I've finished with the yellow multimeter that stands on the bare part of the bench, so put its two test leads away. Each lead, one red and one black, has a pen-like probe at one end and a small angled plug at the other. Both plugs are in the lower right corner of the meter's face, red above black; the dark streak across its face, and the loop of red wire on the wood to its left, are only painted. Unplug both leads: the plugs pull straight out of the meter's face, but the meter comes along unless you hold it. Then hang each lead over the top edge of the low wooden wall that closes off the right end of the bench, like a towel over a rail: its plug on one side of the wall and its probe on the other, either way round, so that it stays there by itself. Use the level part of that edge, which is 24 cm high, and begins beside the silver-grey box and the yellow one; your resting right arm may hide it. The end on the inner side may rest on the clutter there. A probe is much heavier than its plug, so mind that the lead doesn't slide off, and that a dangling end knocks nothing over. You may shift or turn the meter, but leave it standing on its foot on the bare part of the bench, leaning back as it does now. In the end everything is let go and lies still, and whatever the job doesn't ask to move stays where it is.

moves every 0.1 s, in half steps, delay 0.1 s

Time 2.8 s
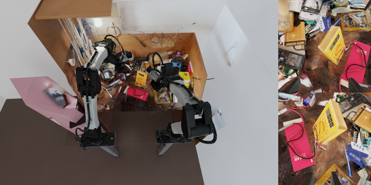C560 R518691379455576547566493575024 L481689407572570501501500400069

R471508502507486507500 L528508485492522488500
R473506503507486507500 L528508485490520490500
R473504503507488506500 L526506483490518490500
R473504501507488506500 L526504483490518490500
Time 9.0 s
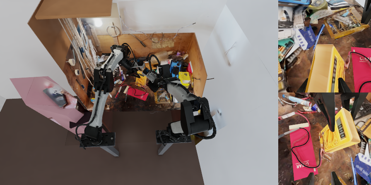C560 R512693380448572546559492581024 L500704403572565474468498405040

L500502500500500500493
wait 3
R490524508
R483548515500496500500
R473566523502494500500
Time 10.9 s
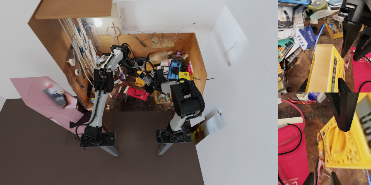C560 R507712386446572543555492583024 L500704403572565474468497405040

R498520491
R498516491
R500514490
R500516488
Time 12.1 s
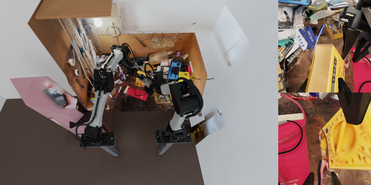C560 R506715385446572544555491583024 L501704403572564474468497405040

hold
R500500498498500500493
R500500498498500500493
R500500498498500500488
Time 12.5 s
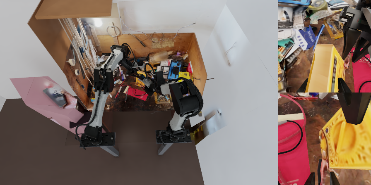C560 R506715385446572544555491583020 L501704403572564474468497405040

R500500498498500500489
R500500498498500500492
R499500496498498500495
R499500496498498500495
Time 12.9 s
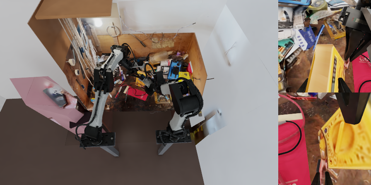C560 R506715385446572544556491583007 L501704403572564474468497405040

R498500498498498500495
hold
hold
hold
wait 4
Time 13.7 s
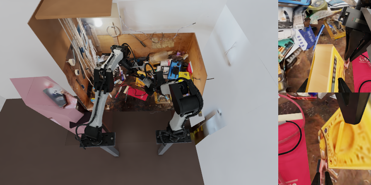C560 R506715385446572544556491583007 L501704403572564474468497405040

hold
R493496486
R489490475
R477470465
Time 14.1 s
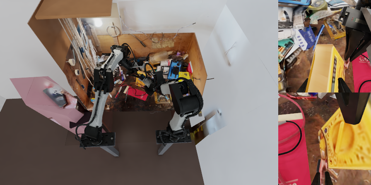C560 R506715385446572544556491583007 L501704403572564474468497405040

R464450456
R450422457
R449404471503504505494 L501498504
R470422498505508505494 L501498504
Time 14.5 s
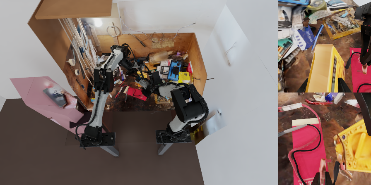C560 R500709377445574538551493586007 L500704403572564473468496405040

R489444516507512504494 L501498504
R506472520508514502494 L501498504
R509482518508512500494 L502498502
R508476522510512502494 L501498504
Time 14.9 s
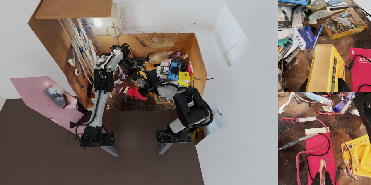C560 R496704375444574537550495586007 L500704403572564473468496405040

R507474524512512502494 L501498504
R504474521512508502494 L501496504
R500476518512506502494 L500498502
R497482516509502504494
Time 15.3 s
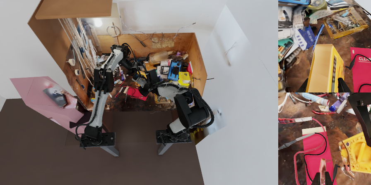C560 R497703376446574539553494584007 L500704403572565474468497405039

R495488513507502504494
R496490509505500503494
R497494505
R497496504
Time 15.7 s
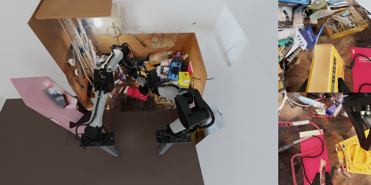C560 R497701378446573543555492583007 L500704403571565474468497405039

hold
hold
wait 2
R495468497496502497494
R489434496493504494494
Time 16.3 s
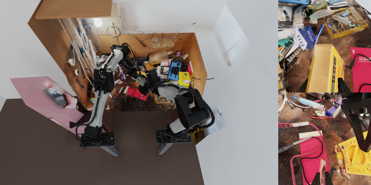C560 R497701378446572543555491583007 L500704403571565474468497405039

R486396491487506493494
R486386479480508490494
R493398466471510484494
R499414457464512478494
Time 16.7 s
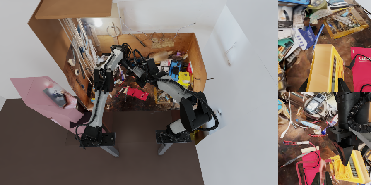C560 R492679382445569547557490582007 L500704403571565474468497405039

R505422454460514477494
R511434457458516475494
R522444462460520477494
R532448464465522481494
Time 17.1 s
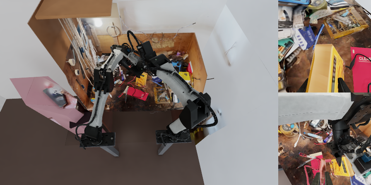C560 R488653381447571546560493580007 L500704403571565474468497405039

R548444465474524488494
R555438471483528494494
R566438479492530500494
R572434488499534506494
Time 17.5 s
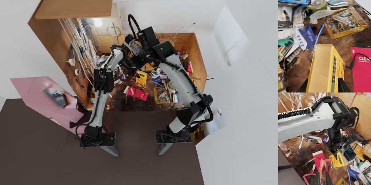C560 R492634377450571550568496573007 L500704403572565474468497405039

R583428495504536509494
R585412493511536515494
R582402490517534518494
R575404491517534518494
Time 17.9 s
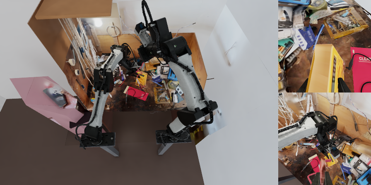C560 R503619378454563563579497561007 L500704403572564474468497405039

R550446494506524509494
R529488498498514502494
R512524502489508496494
R509534504487506495494
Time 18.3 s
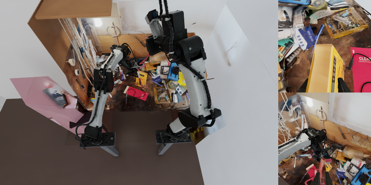C560 R510606376456551573585499552007 L500704403572564474468497405039

R507530506489506496494
R507530507489504494494
R505528507491504494494
R503524507491502496494
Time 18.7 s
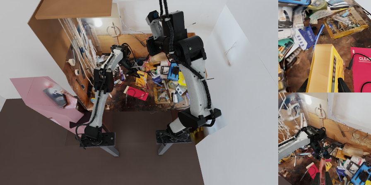C560 R510607376457553573586499551007 L500704403572564474468497405039

R501520506493502496494
R499512506
R497506505
R497504505
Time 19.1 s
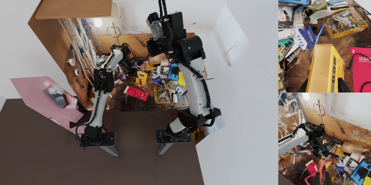C560 R511609376459556572587500550007 L500704403572564474468497405039

hold
R498496500
R498496498
R498494498
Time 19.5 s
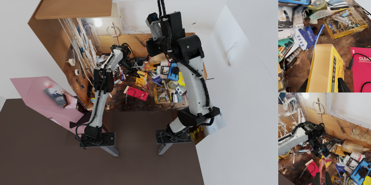C560 R511610377459557571587500550007 L500704403572564474468497405039

R498496498
R500496500
R500494500
R500496500
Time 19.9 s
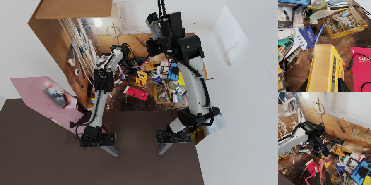C560 R511610377459557571587500550007 L500704403572564474468497405039

R498496498
R498496498
R500496500
R502496500
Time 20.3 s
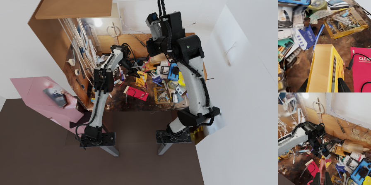C560 R511610377459557571587500550007 L500704403572564474468497405039

R500496500
R498496498
R500496500
hold
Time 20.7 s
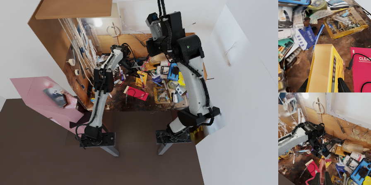C560 R511610377459557571587500550007 L500704403572564474468497405039

hold
R520498521504504501494
R542500543506510501494
R547500550506510501494
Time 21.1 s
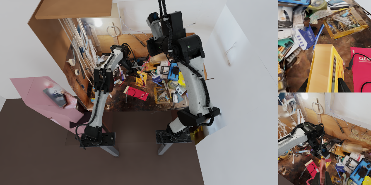C560 R513609378461557573588500547007 L500704403572564474468497405039

R545500560508508502494
R538504565508502502494
R542506574508502502494
R528506561508498502494
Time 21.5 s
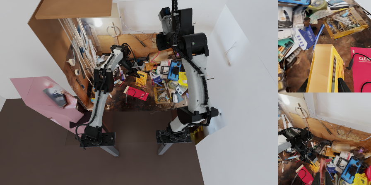C560 R524609386470554579593499536007 L500704403572564474468497405039

R526504561508498502494
R532502564510498502494
R544500572512502502494
R532500562510500500494
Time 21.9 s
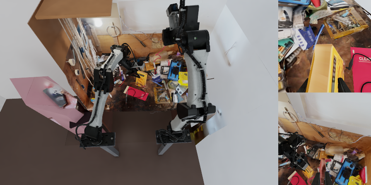C560 R533610394475553581596500529007 L500704403572564474468497405039

R532498562512500500494
R536494563512500500494
R551492570514504501494
R539490559512500500494
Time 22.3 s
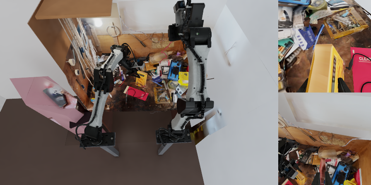C560 R541611403481551584597500522007 L500704403572564474468497405039

R540488555514500501494
R547482550516500499494
R560482553518502500495
R546482544516498499494
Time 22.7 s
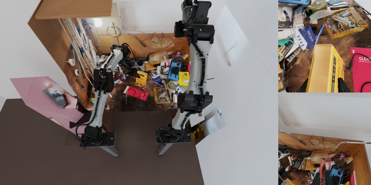C560 R551612411486549586599501515007 L500704403572564474468497405039

R547488538515498499494
R554488534515496497494
R568488535517498497494
R551490531515496497494
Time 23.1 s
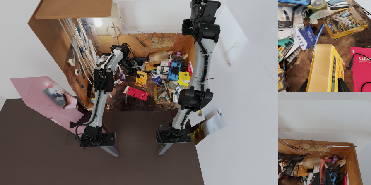C560 R561613415491546588600502509007 L500704403572564474468497405039

R550494527513494497495
R555498522513494497495
R572502519513496497494
R556506516509494498495
